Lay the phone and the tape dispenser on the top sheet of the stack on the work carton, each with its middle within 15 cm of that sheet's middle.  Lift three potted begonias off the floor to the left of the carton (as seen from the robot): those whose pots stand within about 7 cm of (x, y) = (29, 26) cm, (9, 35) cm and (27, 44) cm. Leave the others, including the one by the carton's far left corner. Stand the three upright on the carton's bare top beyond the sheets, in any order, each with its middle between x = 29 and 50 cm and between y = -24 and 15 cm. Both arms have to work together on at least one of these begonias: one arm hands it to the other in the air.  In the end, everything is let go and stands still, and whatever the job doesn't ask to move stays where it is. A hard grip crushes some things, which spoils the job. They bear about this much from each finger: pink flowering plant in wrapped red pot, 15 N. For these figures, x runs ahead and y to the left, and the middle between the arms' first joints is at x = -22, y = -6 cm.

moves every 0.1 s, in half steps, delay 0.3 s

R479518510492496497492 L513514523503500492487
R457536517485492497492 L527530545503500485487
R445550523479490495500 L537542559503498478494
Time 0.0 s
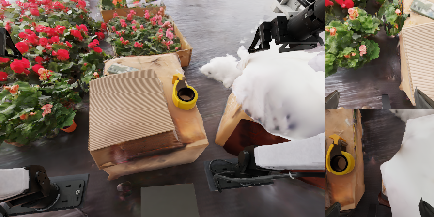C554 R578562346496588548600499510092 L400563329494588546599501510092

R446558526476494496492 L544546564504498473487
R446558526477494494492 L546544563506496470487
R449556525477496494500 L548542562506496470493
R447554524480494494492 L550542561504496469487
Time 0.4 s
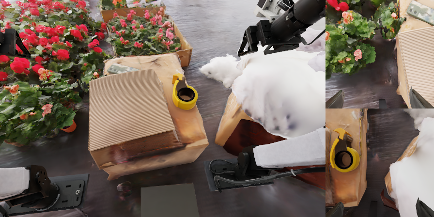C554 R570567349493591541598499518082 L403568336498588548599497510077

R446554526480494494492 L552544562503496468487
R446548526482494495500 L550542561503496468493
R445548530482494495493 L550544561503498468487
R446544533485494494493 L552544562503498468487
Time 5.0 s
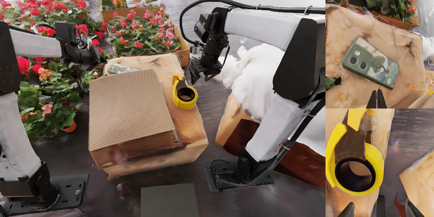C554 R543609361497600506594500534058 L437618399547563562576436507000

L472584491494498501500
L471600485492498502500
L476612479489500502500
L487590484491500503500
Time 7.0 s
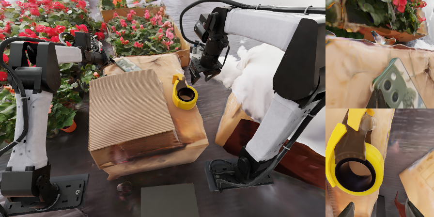C554 R543609361497600506594500534058 L439637425549559563575434503000

L505456489489496505500
L510436478492490516515
L522410479499484526515
L531404483506478538526
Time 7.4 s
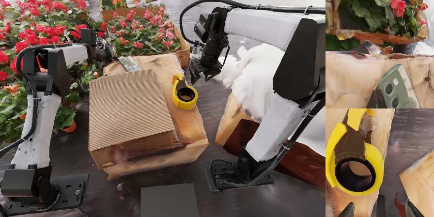C554 R543609361497600506594500534058 L442638428548563561576435507000

L532424478507474543516
L518456474504468547523
L503482471499464548516
L496482471498462549523
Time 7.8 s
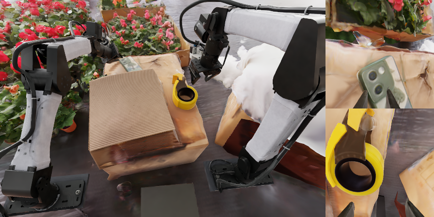C554 R543609361497600506594500534058 L451628426537569563583446510029

L495466472499462550516
L486452485506470538508
L487434498513472533517
L485436497512474532517
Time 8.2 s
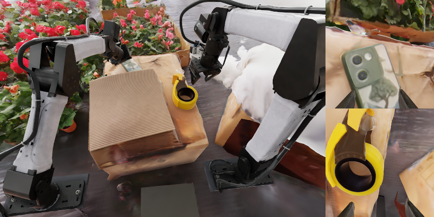C554 R543609361497600506594500534058 L457631420516577562591464521055

L483438496510474531508
L484450499510480524500
L488468497507482522516
L486484493503482521516
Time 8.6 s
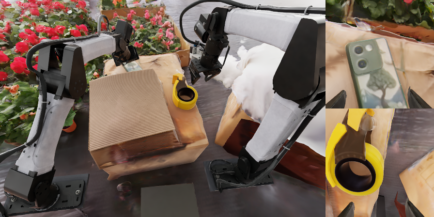C554 R543609361497600506594500534058 L459628418498578563593479529075

L487486494503482521508
L491494492501484523500
L492498490501484523500
L490498490501484520500
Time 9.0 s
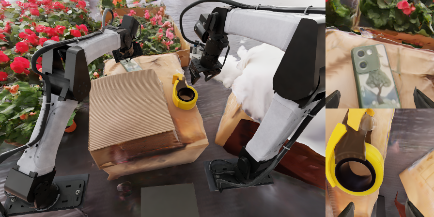C554 R543609361497600506594500534058 L461622417488575565593486534090

L485498494501486516500
L479498498502488511500
L477500499502490511500
L479502498500492510500
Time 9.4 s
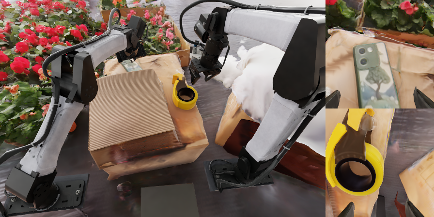C554 R543609361497600506594500534058 L463621416480574564593493537090

L479502498499494509500
L482504498499494509500
L485502497500496507500
L488502499
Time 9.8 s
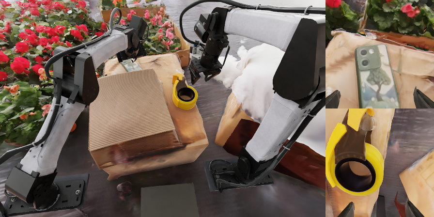C554 R543609361497600506594500534058 L463620416477573564592494539090

L491502499
L494504498
L497504498
L499504497
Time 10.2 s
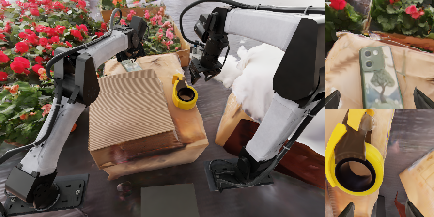C554 R543609361497600506594500534058 L461620416474572564591497541090

hold
hold
hold
L501496498
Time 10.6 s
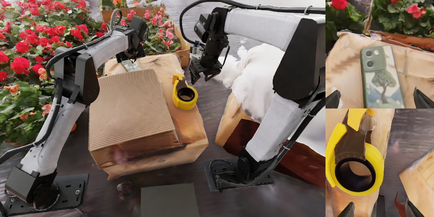C554 R543609361497600506594500534058 L461621416473572564591497541090

L502494501
L502492501
L502490501
L502490501
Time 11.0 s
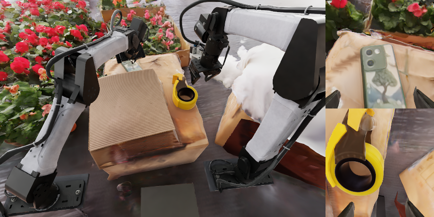C554 R543609361497600506594500534058 L461622416473573563591498541090

R497528501 L503520509503498499500
R492556502 L506548516
R493554495 L504554515503496499500
R495556494 L500582510
R495550497 L497588508498494503500
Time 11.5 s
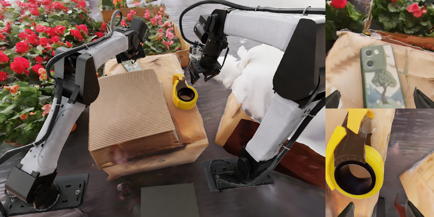C554 R543612362497600508594500534058 L461622416474572565591497541090

R495544497 L495582504495494504500
R499540494 L491582499492494504500
R499534497 L493576500496496502500
R501530498 L496560502
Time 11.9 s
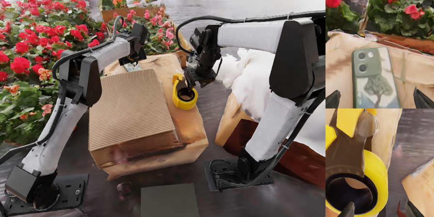C554 R541621361497600507594500535058 L462628419474570567591495541090

R501520498 L495548497
R501516498 L493540493493496503500
R500516500 L495532494494496501500
R501518498 L495532494
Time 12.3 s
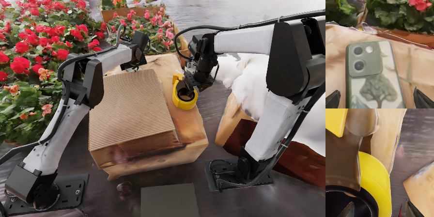C554 R541627361497600507594500535058 L462635420473570566591495541090

R501520498 L497526498
R501520498 L497526498
R500516500 L497524498
R501510498 L498516499
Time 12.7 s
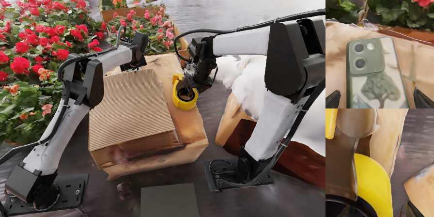C554 R541629361497600507594500535058 L462636419473571565591496542090

R501504498 L500510500
L500510500
L501510498
L502510497
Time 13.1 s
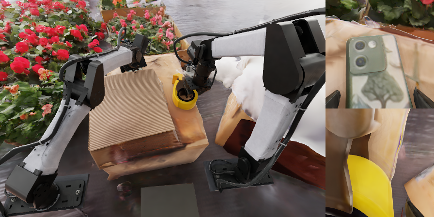C554 R541632361497600506594500535058 L461638419472571565590497543090

L502510497
L502510497
L502510497
L502510497
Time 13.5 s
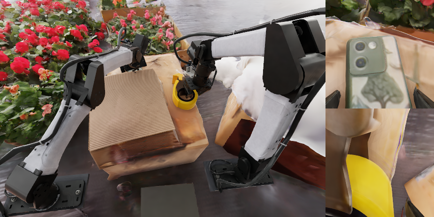C554 R541632361497600506594500534058 L461638419471570565590497543090

L502510497
L502510497
L502508497
L501508498
L499508497
L499508497
L501508498
R500500500500500500460 L499508497499500502460
R500500500500500500460 L499506497499500502460
R501500498498500499463 L499508497497502501460
R499500497498498499471 L499508497497502501460
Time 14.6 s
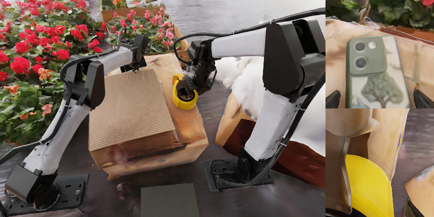C554 R541632361497600507594501534048 L461638419471570565590497543087

R498500499498498499471 L499508497497502501460
R498500499500498500471 L501508498
R497472501 L501478498
R498446499 L502450497
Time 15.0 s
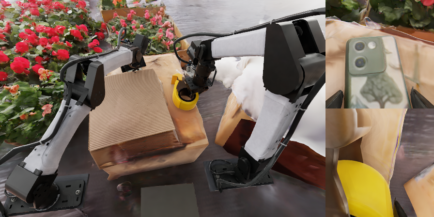C554 R542632361498600507594499533030 L461638419471570565590497544083

R497406505 L503408499503502499490
R491372520509500504490 L503368507513502499490
R475350526519500508490 L503328514524500497490
R471378531525500510490 L501332523529500496490
R478416526525500510490 L499340530534498496490
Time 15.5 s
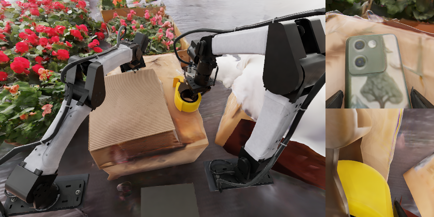C554 R543627356502600497594499534030 L461638416472575559590500543083

R488446521519502508490 L499346530534498496490
R493456517514502507490 L497346529533498498490
R493456517514502507490 L496348527533498498490
R493456517515502506490 L496348527533498498490
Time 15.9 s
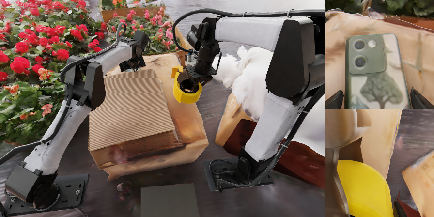C554 R541616358501600501594499535030 L462636415473577558591501542083

R494458515513502506490 L494354523530496499490
R485430504511502505490 L491334513527496499490
R462446481505502503490 L490356490517500500490
R439468465 L491382474506502499490
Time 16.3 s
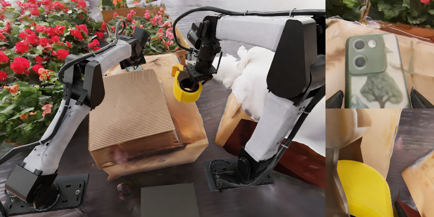C554 R540614359500600503594499535030 L462630417474574562591497542083

R430492457 L490412462496504502490
R432504451 L494452467494504501490
R437508450 L497480476
R440508449498506499490 L500492476498506499490
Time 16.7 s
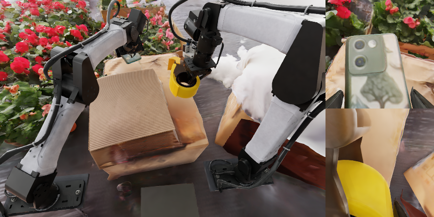C554 R533605356498600507593500536030 L460611415473570566590495542083

R441508448499506497490 L501492474499506497490
R440510447499506497490 L501488470501506496490
R443512449498508496490 L501484470501506496490
R443512452498508496490 L504484466501508496490
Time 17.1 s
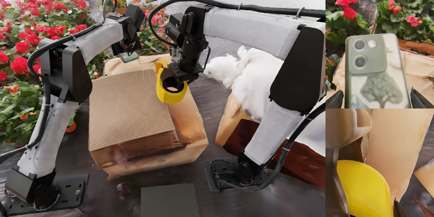C554 R521605348496600507593501537030 L459609411472571564591497542083

R441512455499508497490 L505488465501508496490
R439514461501508496490 L505492465501508496490
R453542473499508494490 L504494455501510496490
R469572486498508492490 L502494443501510496490
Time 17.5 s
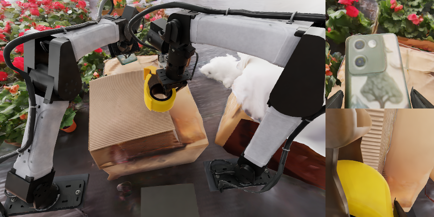C554 R510604338495600506593502537030 L457608407473571565591497541083

R488590497498506489490 L500494432499512494490
R509598494494504484490 L499494431499512494490
R516580494494502484490 L498496428499514494490
R517558497496502485490 L498500426499514494490
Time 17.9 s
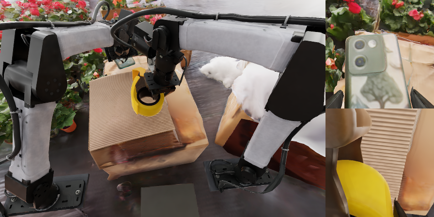C554 R500605334490599509593506536030 L456608400476571566592496538083

R514544497495502487490 L498504421499514494490
R514542497496502488490 L499506420499514494490
R513542499496500488490 L499506420499516494490
R514542497496500488490 L499506417499516494490
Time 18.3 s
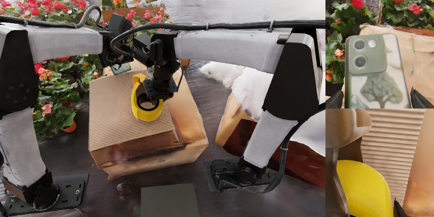C554 R500611333492599508594505534030 L453607388480570568594494535083

R512536496496500488490 L499508417497516493490
R508524498498500492490 L499510417497516493490
R503510499 L498512418497516493490
L498512418499516494490
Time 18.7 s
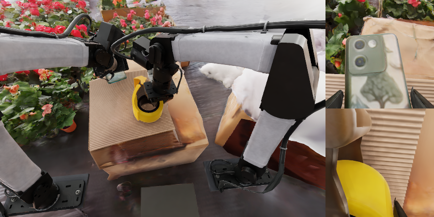C554 R501614333495600507594502534030 L451607375484570570595492530083

L499524420499514494490
L502532426496514495490
L504536445495512497490
L507544468495510497490
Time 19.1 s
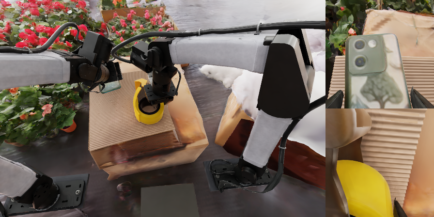C554 R502616333498600507594500534030 L448607362490569572596489525083

L510548485495508497490
L509554487494508498490
L509556487493506500490
L509550487490506500490
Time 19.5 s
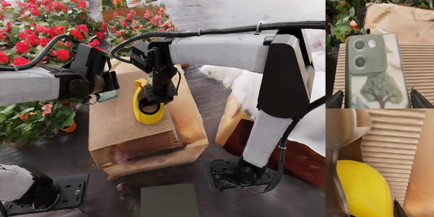C554 R502616333498600507594500534030 L447610355493568573597487521083

L508552488490506500490
L507550490490506500490
L508554488490506500490
L508554488489506502490
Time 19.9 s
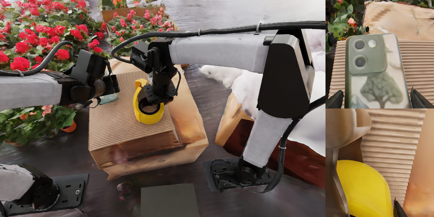C554 R502616333498600507594500534030 L447612355494567574597486521083

L508554488490506500490
L508550488490506500490
L506544487490504500490
L506538487490504500490
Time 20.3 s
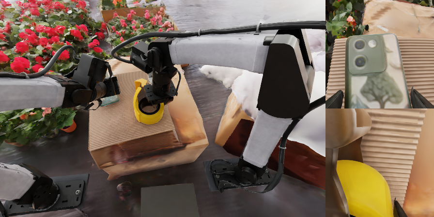C554 R502616333498600507594500534030 L447615355494567574597486520083

L507536490490504500490
L507534490490504500490
L507534490490506500490
L507528490491504499490
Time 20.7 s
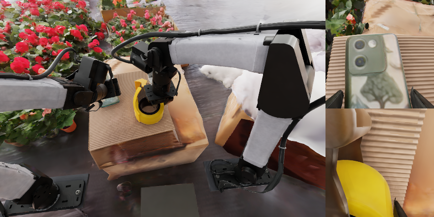C554 R502616333498600507594500534030 L447617355494567574597486520083

L506516492496504499490
L505508496
hold
hold
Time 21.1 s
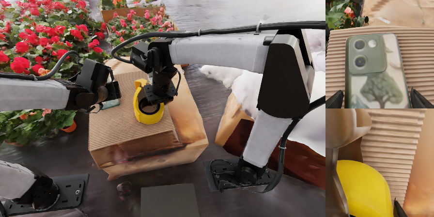C554 R502616333498600507594500534030 L448620354495570571597488519083

hold
hold
R500500500500500500525 L500500500500500500514
R500498500500500500525 L498498499500500500510
R500498500500500500520 L498498499500500500508
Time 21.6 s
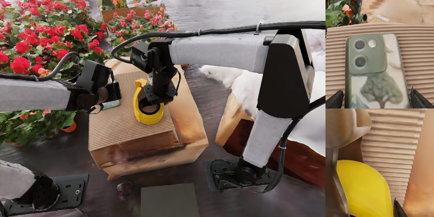C554 R502616333498600507594500534030 L448621353496570571597487519083

L497498498
R499458502 L494456498
R499420502 L491414499
R491396520504498508500 L471406514506498499500
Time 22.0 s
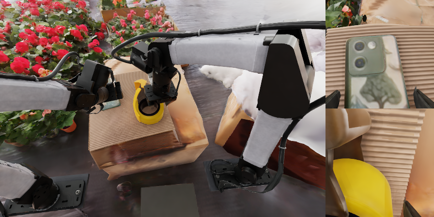C554 R502616333498600507594500533053 L448621354496570572597487519090

R486394539507498512500 L452418528514498497500
R493404542506498509500 L429458519509498501500
R495424560515498510500 L423486510
R496446573523498513505 L422502505502502504500
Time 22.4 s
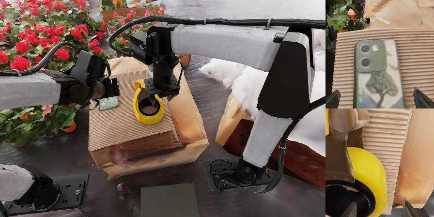C554 R503606332500600505594498534053 L445613352494571570598489519090

R501456576527498511505 L422516500
R503466577532498510506 L422522497497504505500
R502470579536496510500 L422520497499506504500
R508474571538496509500 L426516498499506504500
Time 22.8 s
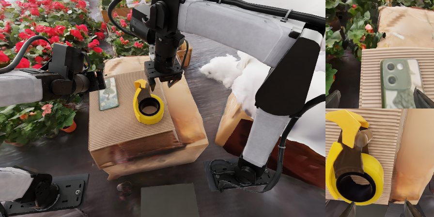C554 R502595339495599511594501533058 L430611356490569572597490523090

R519476561536498508505 L426518498499506504500
R522470561538498509505 L427518501499506504500
R523468559538500509500 L428522499498506503500
R523470559537500506505 L428530499495508504500
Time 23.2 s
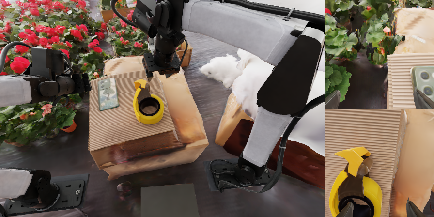C554 R500594348488596525594503535062 L417614356487568572597492525090

R523474559537500506505 L428534499496508502500
R523474559537500506500 L431534499496508502500
R524474557537500506505 L431534499496506502500
R524470557537500506505 L430532500496506502500
